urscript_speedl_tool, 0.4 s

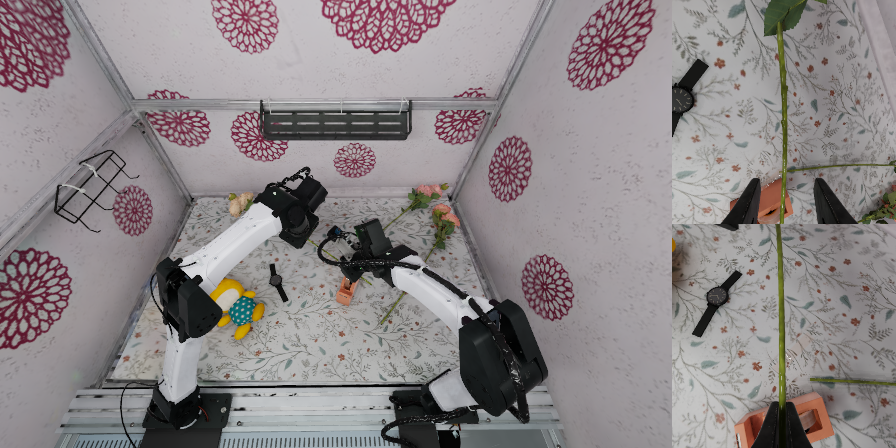R 15 657 403, -52 75 42, 63 0 78, 4. L -100 609 473, 0 90 44, 54 -37 76, 38. Camera 797, 0 77 64, 100 0 0

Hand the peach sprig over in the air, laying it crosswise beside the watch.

speedl(in_tool([0.000, 0.000, 0.000, 0.00, 0.00, 0.00]), a=5) # right
rq_move(255) # right
speedl(in_tool([0.001, 0.000, 0.042, 0.00, 0.01, 0.01]), a=5) # left
rq_move(145) # left
